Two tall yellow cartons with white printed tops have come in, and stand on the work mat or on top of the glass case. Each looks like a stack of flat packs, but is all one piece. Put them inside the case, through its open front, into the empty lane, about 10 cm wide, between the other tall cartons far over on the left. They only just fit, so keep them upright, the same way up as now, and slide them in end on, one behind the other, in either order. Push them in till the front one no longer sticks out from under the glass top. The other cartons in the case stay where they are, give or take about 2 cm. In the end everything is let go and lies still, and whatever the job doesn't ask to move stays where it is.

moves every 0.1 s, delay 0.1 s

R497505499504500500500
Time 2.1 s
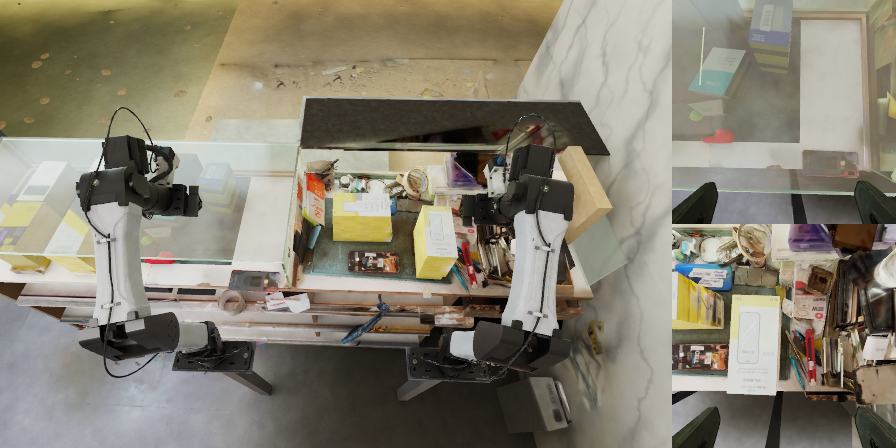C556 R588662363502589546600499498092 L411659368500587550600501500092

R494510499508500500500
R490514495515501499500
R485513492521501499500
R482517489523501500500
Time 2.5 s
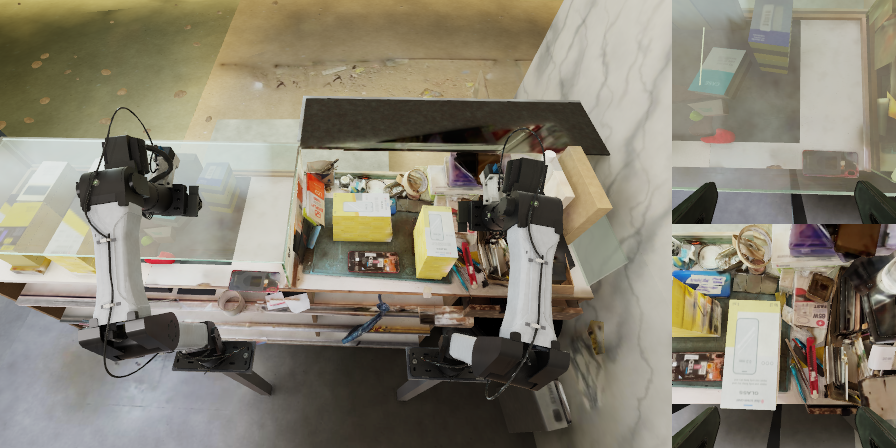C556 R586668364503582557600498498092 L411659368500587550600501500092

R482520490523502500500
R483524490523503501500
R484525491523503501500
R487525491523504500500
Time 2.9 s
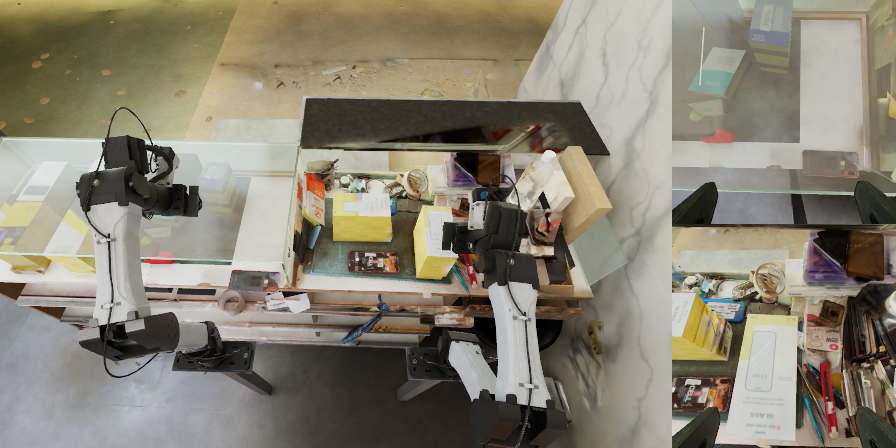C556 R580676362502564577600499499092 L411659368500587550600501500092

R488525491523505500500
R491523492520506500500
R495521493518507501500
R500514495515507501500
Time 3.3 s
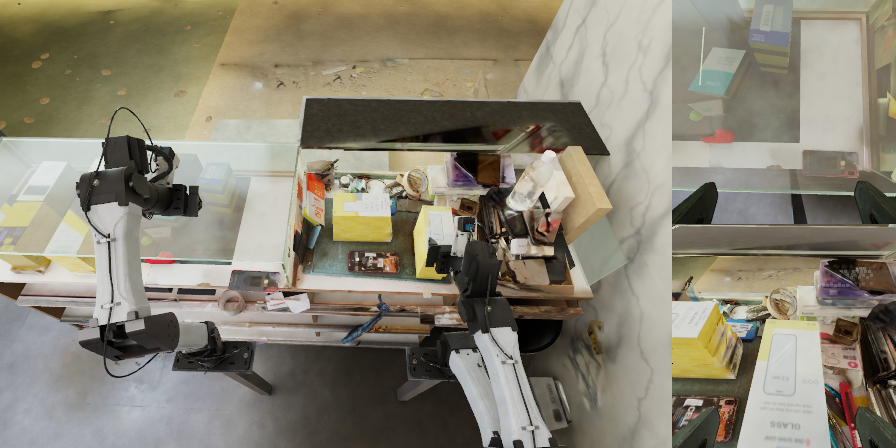C556 R573685360500539592600499500092 L411659368500587550600501500092

R502511495512507500500
R504503497508506500500
R505498498505506500500
R506495500504505501500
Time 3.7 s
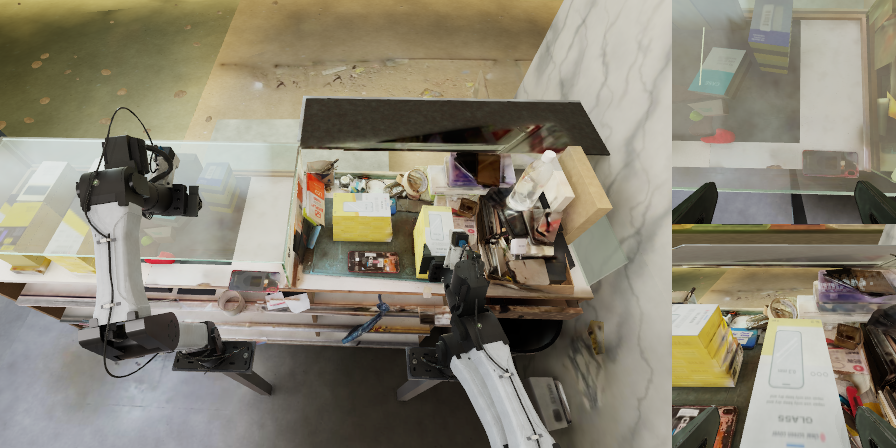C556 R572690359502532595600499498092 L411659368500587550600501500092

R504494500504503501500
R504494500503503501500
R503494500503502501500
R503494500503502501500
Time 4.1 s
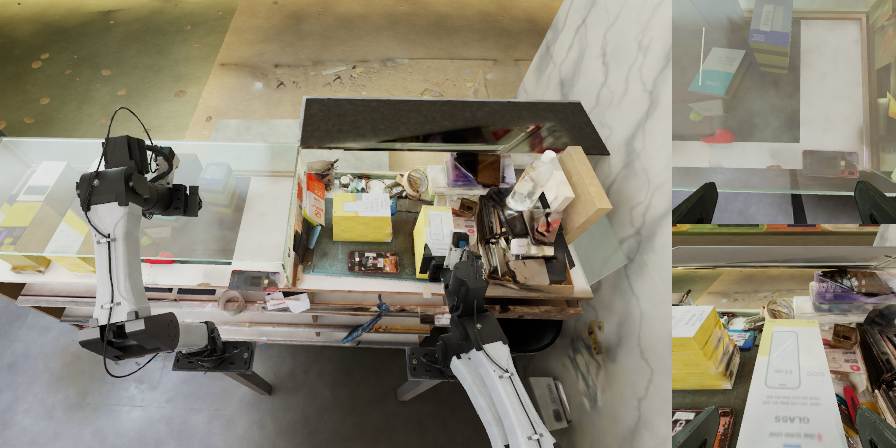C556 R573690359504531595600499496092 L411659368500587550600501500092

R503494500503502501500
R503494500503502501500
R502494500503502501500
R502495499
R503496499
R502496500
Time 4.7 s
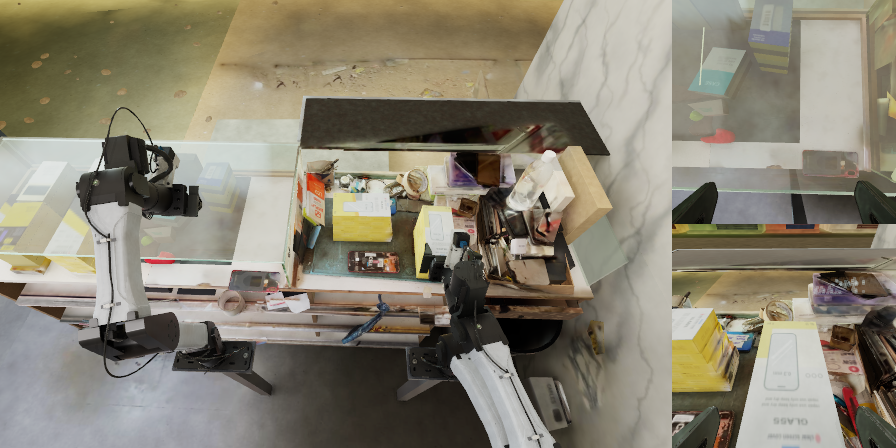C556 R573689359505530595600499495092 L411659368500587550600501500092

R502496500
R502497500
R502497500
R502497500
R502497500
R502497500
R502497500
R501498500
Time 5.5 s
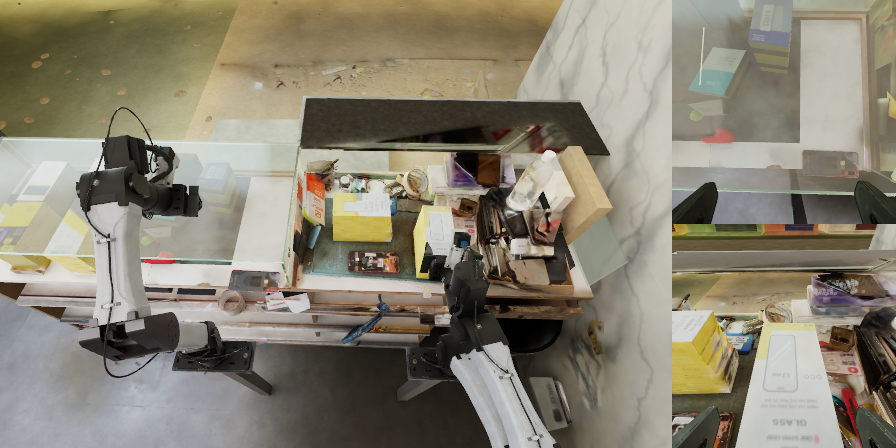C556 R573688359505529595600500495092 L411659368499587550600501500092

hold
hold
hold
hold
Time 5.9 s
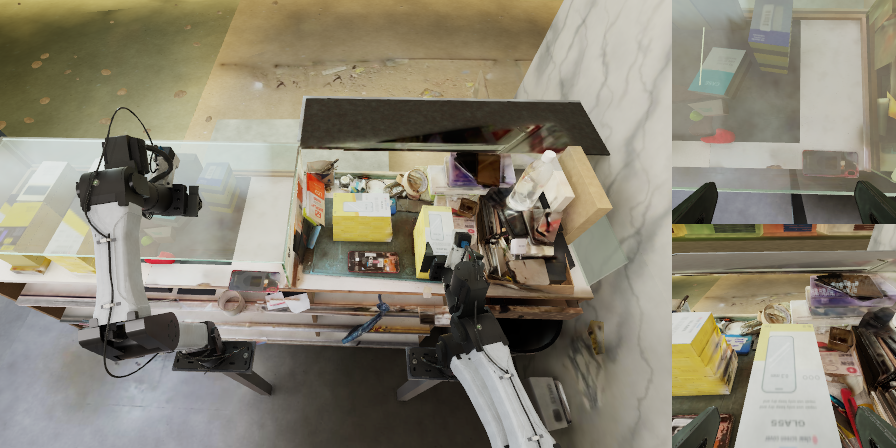C556 R573688359506529596600500494092 L411659368499587550600501500092

R501507502498500500500
R502514505495501500500
R501524508492501500500
R501530509490500501500
R502532509490500501500
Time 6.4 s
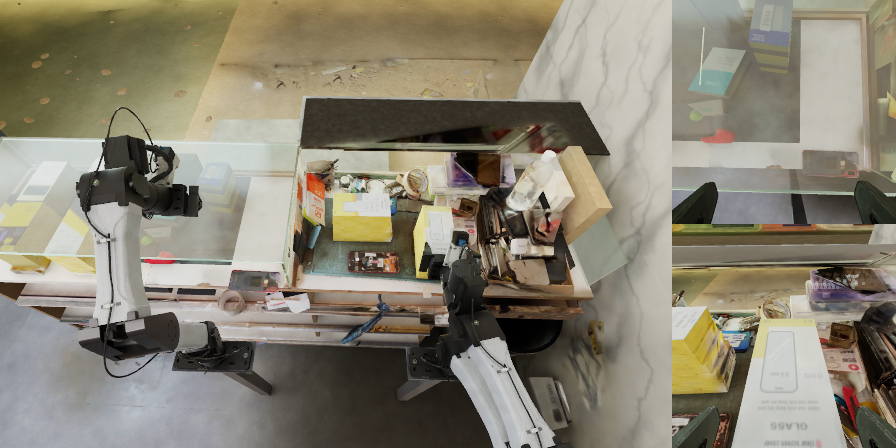C556 R574693361507534594600499492092 L411659368499587550600501500092

R501530508491499501500
R498522506493498501500
R498520505494498502500
R498517505495498502500
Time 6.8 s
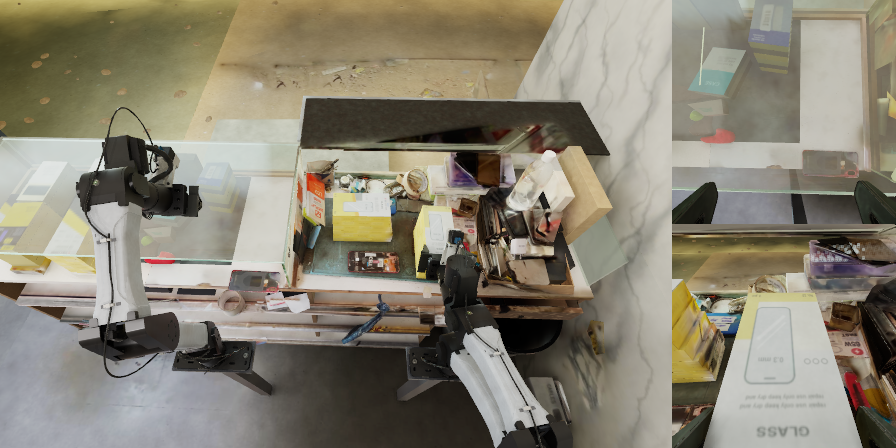C556 R575700363508540591600498492092 L411659368499587550600501500092

R499519504494498502500
R498517503495498501500
R498513504496498501500
R498511504497498501500
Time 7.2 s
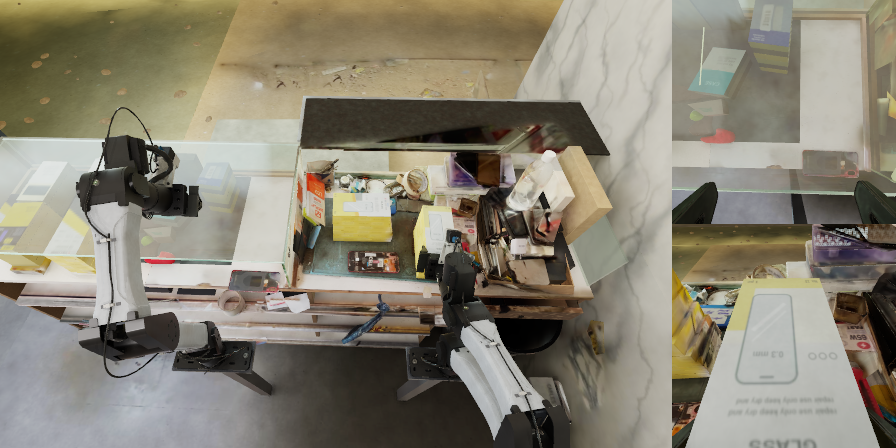C556 R575705365508544590600499492092 L411659368499587550600501500092

R498511505497498502500
R499511505497498502500
R499511504497499502500
R498509502497498501500
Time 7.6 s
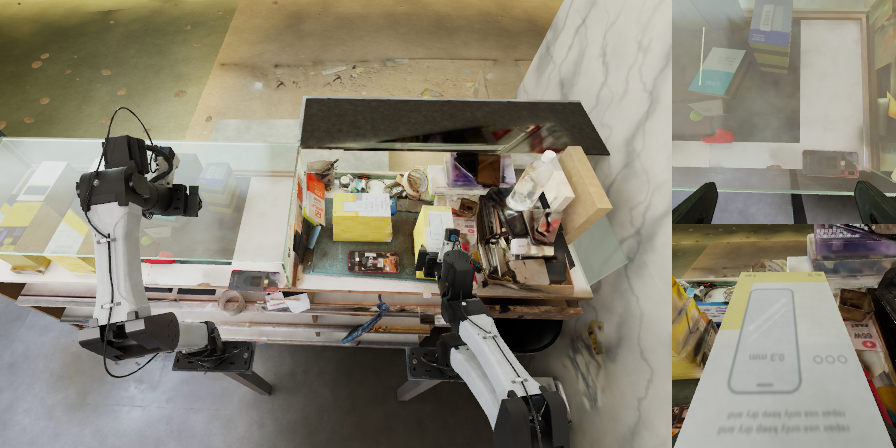C556 R575708367508546589600499492092 L411659368499587550600501500092

R498506500
R498503500
R498503500
R499503500
R499503500
R499503500
R498503500
R499503500
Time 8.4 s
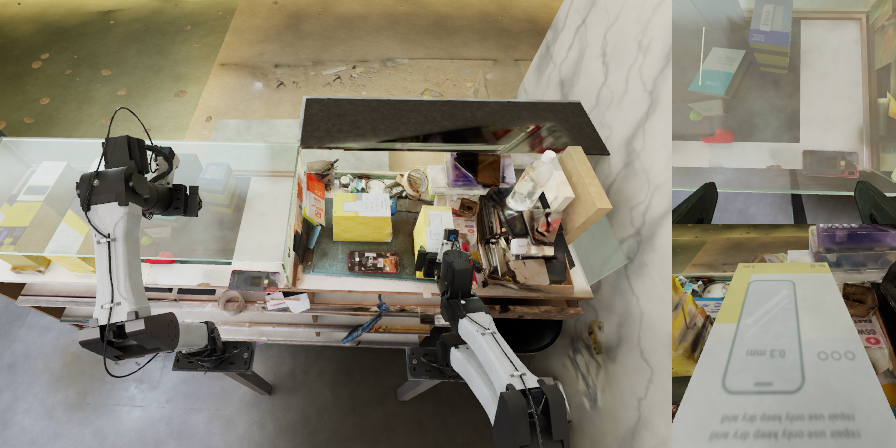C556 R574708367507547588600499492092 L411659368499587550600501500092

R499502500
R499502500
R499502500
R499502500
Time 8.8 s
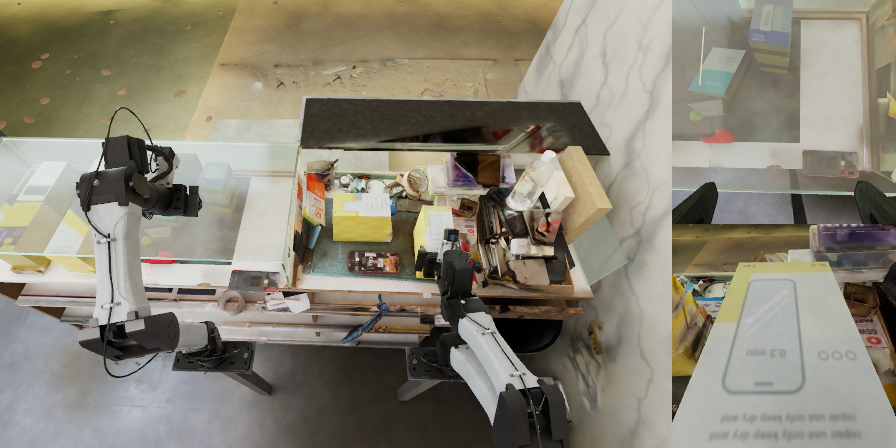C556 R574708367507547588600500493092 L411659368499587550600501500092

R499502500
R499502500
R499502500
R499502500
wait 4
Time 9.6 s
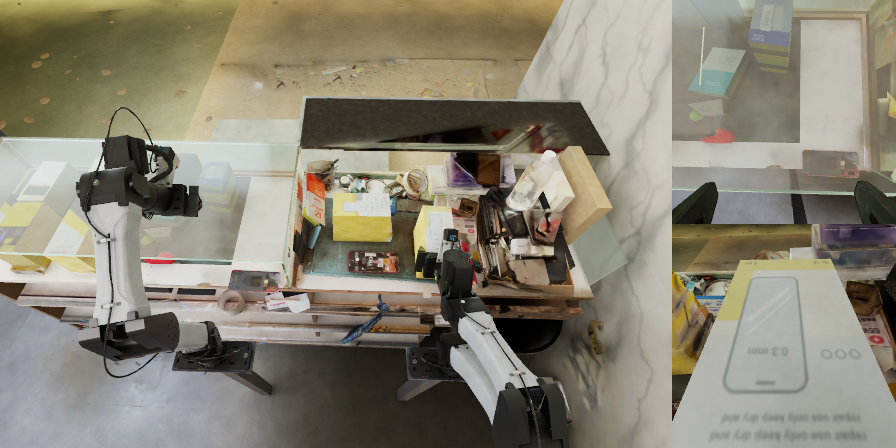C556 R574709367506547588600500493092 L411659368499587550600501500092

R500500500500500500460
R500500500500500500460
R500500500500500500460
R501500500500501500460
